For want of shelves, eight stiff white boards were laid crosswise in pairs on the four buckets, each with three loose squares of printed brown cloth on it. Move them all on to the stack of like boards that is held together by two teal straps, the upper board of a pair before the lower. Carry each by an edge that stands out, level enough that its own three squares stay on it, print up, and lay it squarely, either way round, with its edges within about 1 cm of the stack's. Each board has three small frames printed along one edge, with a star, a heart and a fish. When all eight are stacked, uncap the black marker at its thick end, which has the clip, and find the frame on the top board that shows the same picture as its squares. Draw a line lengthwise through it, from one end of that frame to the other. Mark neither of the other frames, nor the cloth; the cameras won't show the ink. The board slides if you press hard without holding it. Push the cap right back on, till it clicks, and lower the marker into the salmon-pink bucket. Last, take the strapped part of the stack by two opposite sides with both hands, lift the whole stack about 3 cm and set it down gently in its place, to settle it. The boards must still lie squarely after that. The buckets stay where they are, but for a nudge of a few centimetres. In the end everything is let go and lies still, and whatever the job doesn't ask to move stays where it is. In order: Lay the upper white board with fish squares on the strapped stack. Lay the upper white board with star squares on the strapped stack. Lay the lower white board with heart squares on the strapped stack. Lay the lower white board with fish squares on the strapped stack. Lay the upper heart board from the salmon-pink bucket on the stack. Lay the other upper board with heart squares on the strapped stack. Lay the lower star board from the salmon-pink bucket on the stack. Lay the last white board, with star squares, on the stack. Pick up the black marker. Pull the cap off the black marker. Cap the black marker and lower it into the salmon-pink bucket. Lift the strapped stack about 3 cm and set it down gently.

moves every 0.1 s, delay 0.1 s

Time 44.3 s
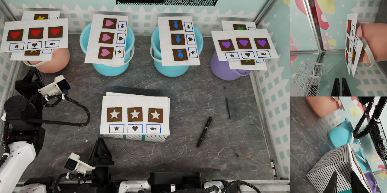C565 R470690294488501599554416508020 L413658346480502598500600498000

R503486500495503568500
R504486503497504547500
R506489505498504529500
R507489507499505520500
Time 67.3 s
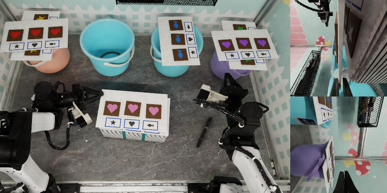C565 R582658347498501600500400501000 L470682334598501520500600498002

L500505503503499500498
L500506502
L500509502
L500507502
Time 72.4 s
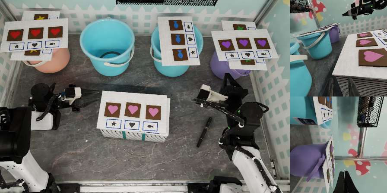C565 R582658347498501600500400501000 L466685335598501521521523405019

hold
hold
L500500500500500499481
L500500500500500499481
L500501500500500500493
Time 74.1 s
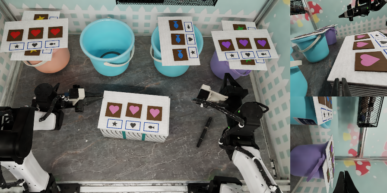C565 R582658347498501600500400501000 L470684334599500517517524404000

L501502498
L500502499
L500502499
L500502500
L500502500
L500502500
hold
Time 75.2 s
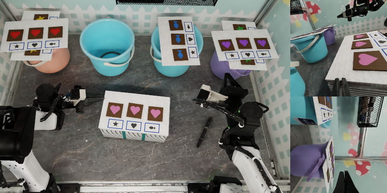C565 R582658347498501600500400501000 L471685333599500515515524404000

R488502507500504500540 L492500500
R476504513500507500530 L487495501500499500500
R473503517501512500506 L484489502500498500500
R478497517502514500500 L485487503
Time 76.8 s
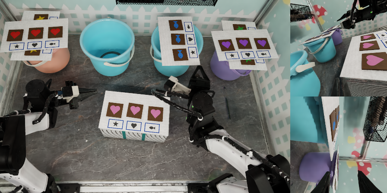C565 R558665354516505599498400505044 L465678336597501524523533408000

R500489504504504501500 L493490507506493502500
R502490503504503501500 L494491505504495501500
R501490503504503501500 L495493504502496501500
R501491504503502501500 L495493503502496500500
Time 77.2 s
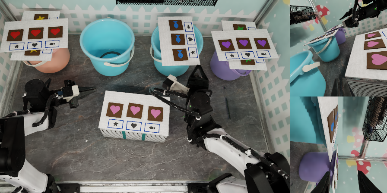C565 R558664354518504598498400504044 L464677338596501528526537411000

R500491504503502501500 L495493503502497500500
R500492503503502501500 L496493502502497500500
R500493502 L498495501
R500496501 L499497500
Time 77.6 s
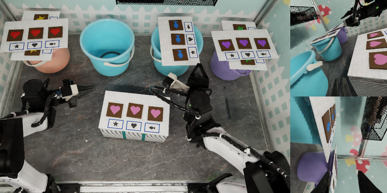C565 R558663355520502598499400502044 L463676338595501531528539412000

hold
hold
hold
hold
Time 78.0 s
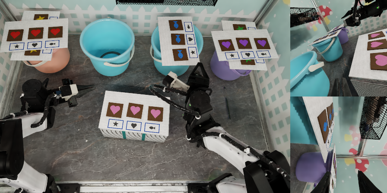C565 R558662355520501598500400501044 L463675339595500531529539413000

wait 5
R500505502
R500509504
R501518510
R503522514502499501500
R504516512
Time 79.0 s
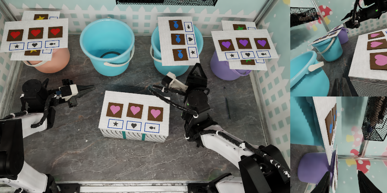C565 R557666357520502598499400503044 L463675338595500532529539413000

R505510512503499502500
R504503511504499502500
R504505512504499502500
R503504510503499501500
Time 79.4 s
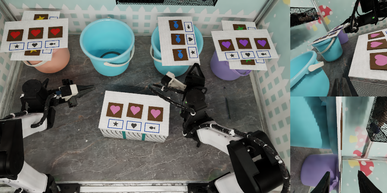C565 R558671361521502598499400502044 L463675338595500532529539413000

R503500509
R503496509502499501500
R503495510
R504499510
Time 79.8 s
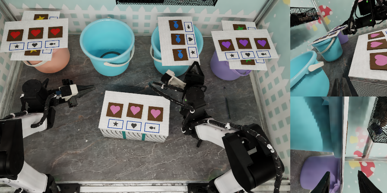C565 R558672364521500598500400500044 L463675338595500532529539413000

R504502507
R504504507
R503503507
R503502506
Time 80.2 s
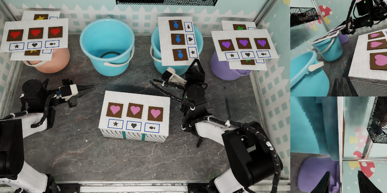C565 R559671366521500598500400500044 L463675338595500532529539413000

R502503504
R502504502
R502504501
R502503501
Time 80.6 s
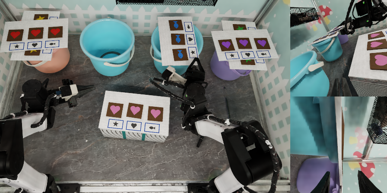C565 R559671367521500598500400499044 L463675338595500532529539413000

R502503501
R502503501
R502503500
R501502500
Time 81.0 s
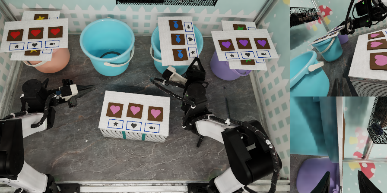C565 R559671368520500598500400500044 L463675338595500532529539413000

R500502499
R500502499
R500502499
R500502499
R500502499
R500502499
R500502499
R501502499
R501502499
R500502499
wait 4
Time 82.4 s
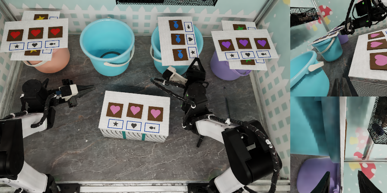C565 R559672368520500598500400500044 L463675338595500532529539413000

hold
R500500500501500500460
R500500500501500500460
R500499500501500500476
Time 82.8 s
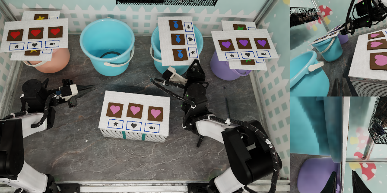C565 R559672368520500598500400500014 L463675338595500532529539413000

hold
hold
hold
hold
hold
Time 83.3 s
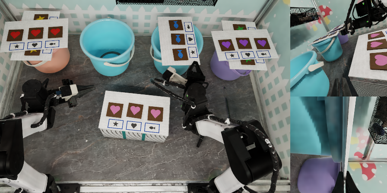C565 R559672368520500598500400500003 L463675338595500532529539413000

hold
hold
hold
hold
hold
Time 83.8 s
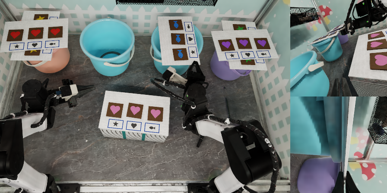C565 R559672368520500598500400500003 L463675338595500532529539413000

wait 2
R500494500 L499499503502498501500
R500489500 L498498505504496502500
R500477500501499501499 L495496511508492504500
R499464500 L492493515512488505500
R496454499503495501499 L489489519516484507500
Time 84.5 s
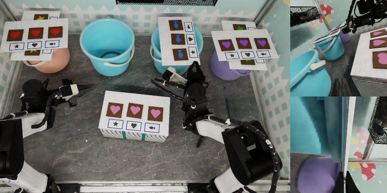C565 R559671367520501598500400501003 L462676340594501535532542415000

R494450499504492501499 L486485521519482509500
R490463496502486500499 L485484522520481511500
R487476495500481499499 L484485522520480512500
R482486492499477499499 L483486522519479512500
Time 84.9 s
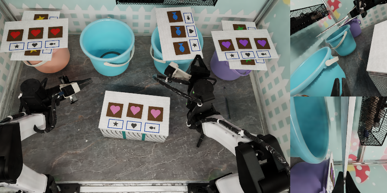C565 R558660367514497599501400497003 L459674345588501548539555426000

R479492489499474498499 L482486522518479513500
R476498484499472498499 L481486521518479514500
R475499482499471498499 L481486520517480515500
R474497480500470498499 L481485519517480516500
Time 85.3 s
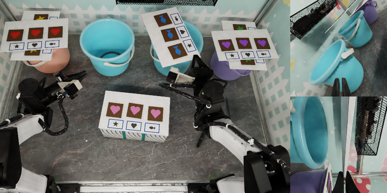C565 R554658364489497599501400497003 L454671352575502566545572447000

R474494478500470498499 L482485519516480517500
R474493476500470498499 L481483519516480518500
R474494473500470499499 L481481518515480518500
R475497471500470499499 L481479518514480519500
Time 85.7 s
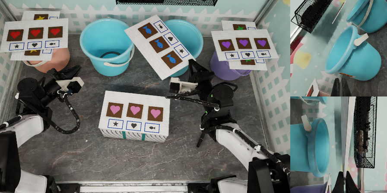C565 R549657359464497593501400497003 L447670357560504580541584465000

R476499469499470498499 L481477518514480520500
R477499468499470498499 L480475517514480521500
R478499466500470499499 L479475516513481521500
R479506463500470499499 L479475515512481521500
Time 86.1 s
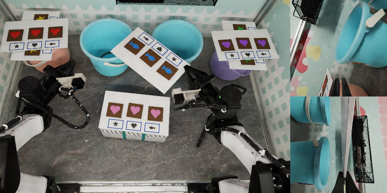C565 R545657353443497582500400497003 L442669362546505589532592478000

R480512462499470499499 L479474515512481521500
R482515463499471499499 L481474513511482520500
R485516468499474499499 L484474510509484518500
R488518472498478499499 L487475508508487515500
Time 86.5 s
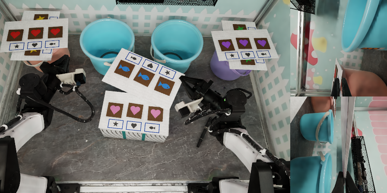C565 R540661342421498561500400496003 L435667366526506596514598490000

R491512480498485500499 L491476505507491511500
R493509483498488500499 L495476503507494508500
R495508486498490500499 L497476502506496506500
R497510488497491500499 L499476502506497505500
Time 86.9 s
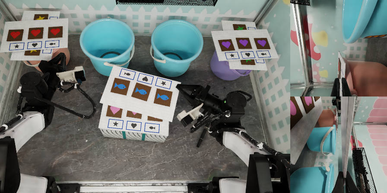C565 R537664336412498548499400496003 L432667368516507598505600492000

R497511489496492500499 L501475502506498505500
R497511490496493500499 L502475502507498504500
R498508493496495501499 L503475501506499503500
R499509493495495501499 L503475501506500502500
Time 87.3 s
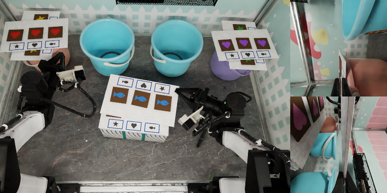C565 R536666333409499541499400495003 L430667368513508599501600492000

R499509493495495501499 L503475501506500502500
R499508494494496500499 L503475501506500501500
R499507496494497500499 L503478500506500501500
R500506498494498501499 L503487499504500501500
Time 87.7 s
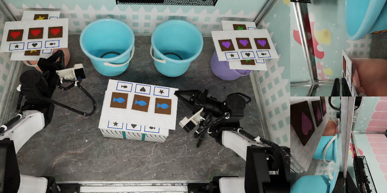C565 R536667331407499537499400495003 L431663369513504599500600495000

R501506499495499501499 L501496500
R501505500495500501499
R501505500494500501499
R501504500495500500499
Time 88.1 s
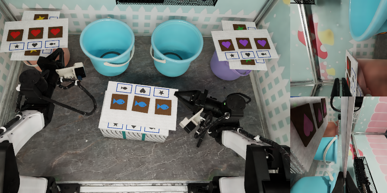C565 R536668331407499536500400495003 L431661368513503599499600497000

R501504500495500500499
R500502500497500500499
hold
R500498499
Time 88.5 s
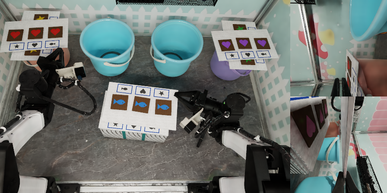C565 R536669331407500536500400500003 L431660368513502599499600498000

R500497499
R500497499 L500502500
R500497499 L500502500
R500498500 L500502500
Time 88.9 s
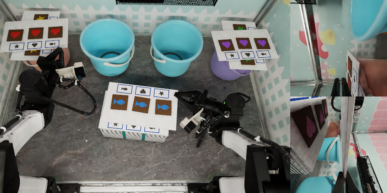C565 R536669331407500536500400500003 L431660368513502599499600498000

L500502500
L500502500
L500502500
L500502500
L500502500
L500502500
L500502500
L500502500
L500502500
L500502500
L500502500
R500512500 L500502500
R499521501500501500499
R499525500
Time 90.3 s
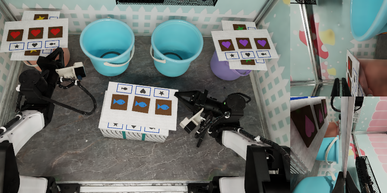C565 R536670331407500536500400499003 L431660368513502599499600498000

R499525500
R500519501
R501518502
R501517501500502501499
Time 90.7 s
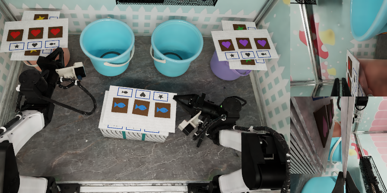C565 R536677331407500536500400500003 L431660368513502599499600498000

R501514501
R500512501
R500511502
R501512502
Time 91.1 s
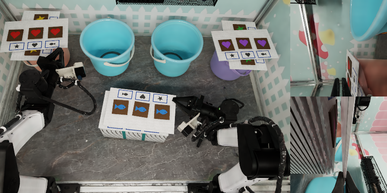C565 R536680331407500536500400499003 L431660369513502599499600498000

R501513501499503500499
R501511501498503500499
R501508501498503500499
R500506502
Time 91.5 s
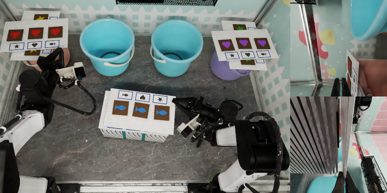C565 R536682331407499536500400498003 L431660369513502599499600498000

R500507502
R500507502
R500507501
R500506501
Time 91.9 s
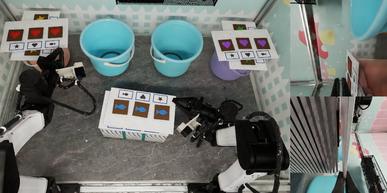C565 R537682331407499537500400498003 L431660369513502599499600498000

R500504500
R499502500
hold
hold
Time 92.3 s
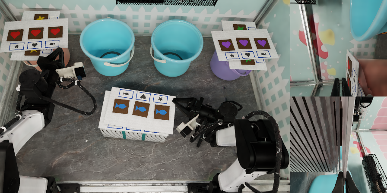C565 R537684331408500539500400500003 L431660368513502599499600498000

hold
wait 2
R500500500500499500519 L500504503500500500540
R500500500500499500519 L501508505500500500540
R508500502500501500514 L502516511501500500530
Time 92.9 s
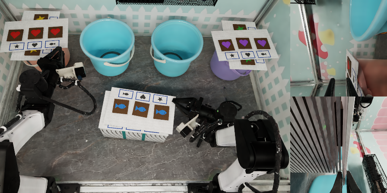C565 R537684331408500538500400500013 L431661369513502599499600498026

R517500505501503500500 L502520515502500500506
R524499506501505500500 L503518519503500500500
R528499507501506500500 L504511521504500499500
R518498503 L503496516506500499500
